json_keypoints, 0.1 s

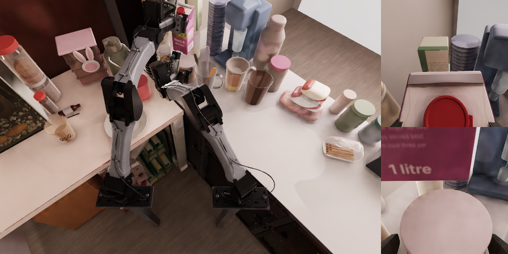R 589 14 97, 87 -46 -20, -47 -88 -2, 92. L 639 12 322, 84 -47 -25, -49 -87 0, 68. Camera -190 -46 849, 51 2 -86, 1 -100 -1
{"right": {"points": [485.2, 69.2, 121.5, 615.6, 64.0, 98.4, 563.0, -35.1, 96.5]}, "left": {"points": [537.9, 68.3, 352.4, 617.6, -26.8, 322.0, 660.7, 50.0, 321.9]}}

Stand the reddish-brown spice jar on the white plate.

{"right": {"points": [493.4, 66.0, 118.1, 614.0, 42.6, 93.6, 580.1, -21.1, 93.6]}, "left": {"points": [537.4, 71.6, 354.4, 626.9, -5.9, 323.4, 650.4, 36.2, 323.5]}}
